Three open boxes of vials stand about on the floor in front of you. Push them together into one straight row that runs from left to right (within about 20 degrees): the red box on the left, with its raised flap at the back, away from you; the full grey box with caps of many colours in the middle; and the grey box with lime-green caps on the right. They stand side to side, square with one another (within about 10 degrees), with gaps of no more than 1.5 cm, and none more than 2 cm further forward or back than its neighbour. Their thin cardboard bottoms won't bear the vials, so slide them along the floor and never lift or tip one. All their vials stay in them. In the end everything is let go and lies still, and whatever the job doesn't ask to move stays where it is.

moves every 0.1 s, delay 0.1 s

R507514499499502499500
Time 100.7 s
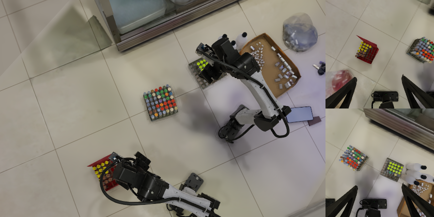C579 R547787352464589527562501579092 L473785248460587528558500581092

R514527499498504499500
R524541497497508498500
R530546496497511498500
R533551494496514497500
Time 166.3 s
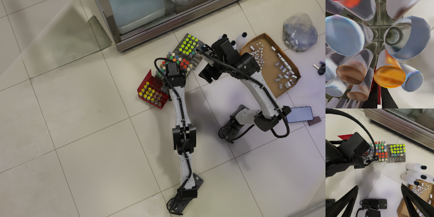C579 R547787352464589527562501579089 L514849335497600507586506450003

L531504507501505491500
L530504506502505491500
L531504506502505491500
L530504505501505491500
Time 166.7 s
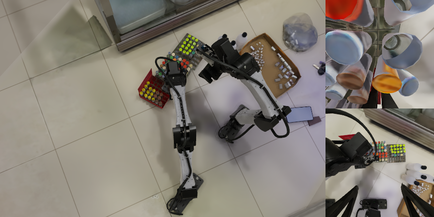C579 R547787352464589527562501579089 L515849336497600506586506450003

L500500500500500500500
L500500500
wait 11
L504500496
L506500491500501500500
L510500488499502499500
L514500486498503498500
L517500490497503498500
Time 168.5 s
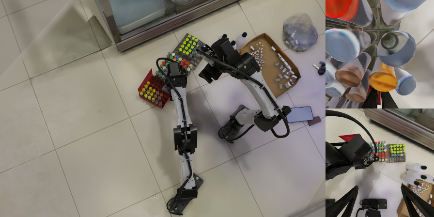C579 R547787352464589527562501579089 L515849335495599509586509450003

L520500495497502497500
L519500496497502496500
L517500497498502496500
L515500498498502496500
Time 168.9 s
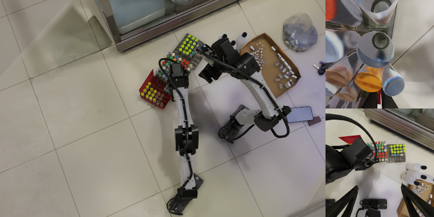C579 R547787352464589527562501579089 L516849334493599508586510449003

L514500498498502495500
L514500499499502495500
L514500499499502495500
L513500499499502495500
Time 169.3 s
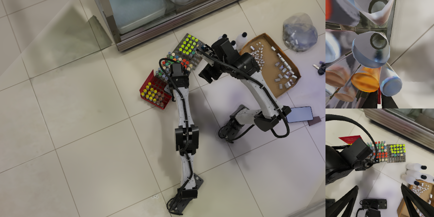C579 R547787352464589527562501579089 L516849334493599508586510449003

L513500499499502496500
L511500500499502496500
L509500502500502496500
L508500502501502497500
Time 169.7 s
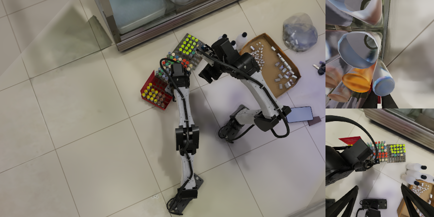C579 R547787352464589527562501579089 L518849334494600506586508449003

L508500502501502497500
L508500501501502497500
L508500501500502497522
L508500501500502497522
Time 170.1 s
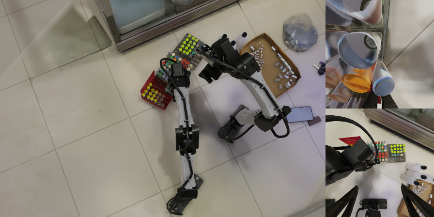C579 R547787352464589527562501579089 L518849334494600506586508449003

L505500503501501498512
L500499506503500498500
L500499506503500498500
L500500506503500498500
L500486506503500498500
L499473506503500498500
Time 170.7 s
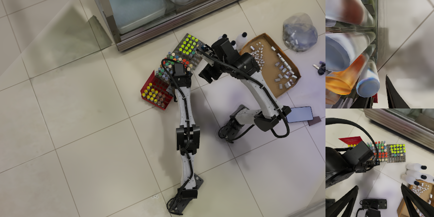C579 R547787352464589527562501579089 L520849332496600504585505448024

L499456507507500499500
L496442509512500501500
L478443488512494504505
L457440470512486507505
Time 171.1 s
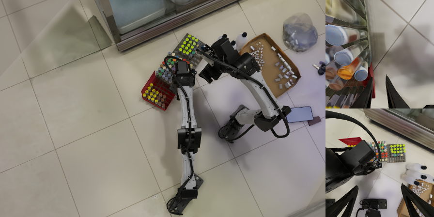C579 R547787352464589527562501579089 L525844333502600504584500445025

L445436453512478509509
L435437446511471510507
L432444442510465510512
L433450441510462511509
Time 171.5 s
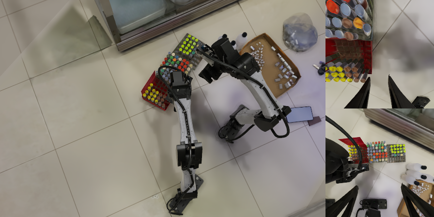C579 R547787352464589527562501579089 L520831320502599511589503454035

L434453439511459512513
L434453437511456512510
L435452436512455512514
L435453434513454511510
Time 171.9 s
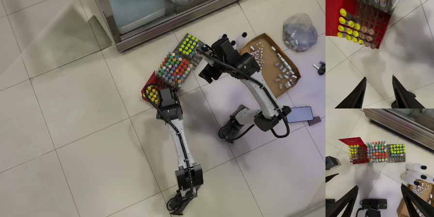C579 R547787352464589527562501579089 L508818301495598518599506491054

L437455432513454510514
L439457430512454510510
L442459428512455508513
L445460425511457507509
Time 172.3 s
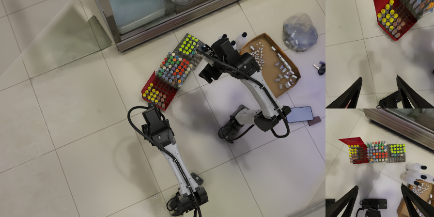C579 R547787352464589527562501579089 L495807284484595527595506532072

L448461424510460506511
L453462425510464505508
L458463432509470505509
L462460439509475506505
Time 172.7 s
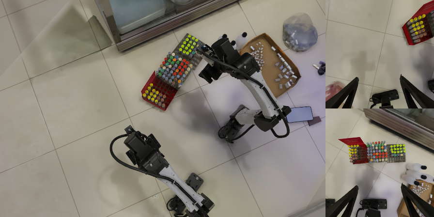C579 R547787352464589527562501579089 L482798265475592529576500565086

L469463448507481508500
L474467454505486508500
L484475466502490508500
L489481475499493508500
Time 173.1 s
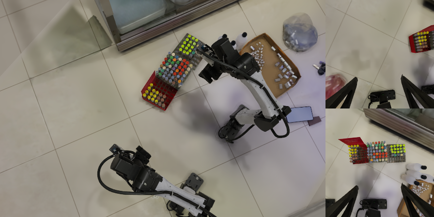C579 R547787352464589527562501579089 L474791254470590533564493577089

L493487480498494507500
L492488479497493507500
L492489478497493507500
L492489478496493507500
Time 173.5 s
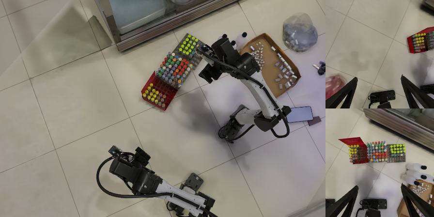C579 R547787352464589527562501579089 L473789253470589534564492577089

L494490481496494507500
L496491486497495506500
L497494490497497504500
L498498494498498502500
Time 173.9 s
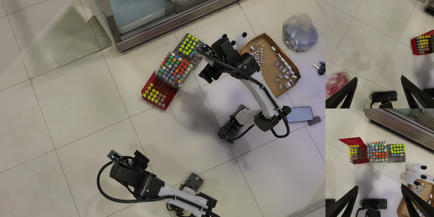C579 R547787352464589527562501579089 L472787250464588532561496579089

L498501497
L500502499
hold
hold
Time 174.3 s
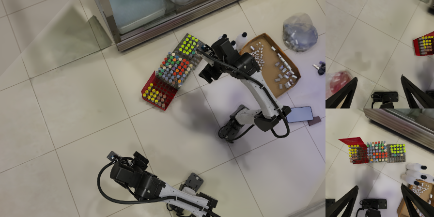C579 R547787352464589527562501579089 L471787249463588530560498580089

hold
hold
hold
hold
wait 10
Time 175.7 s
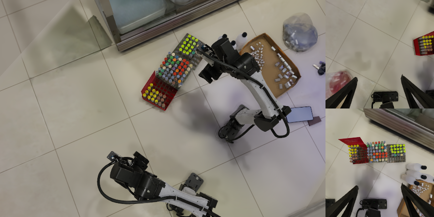C579 R547787352464589527562501579089 L472787249463588529560498580089

hold
hold
hold
hold
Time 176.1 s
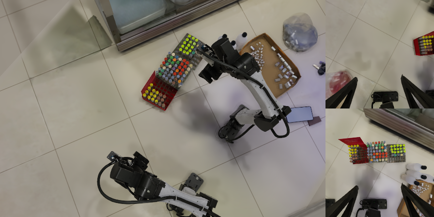C579 R547787352464589527562501579089 L472787249463588529560498580089

done
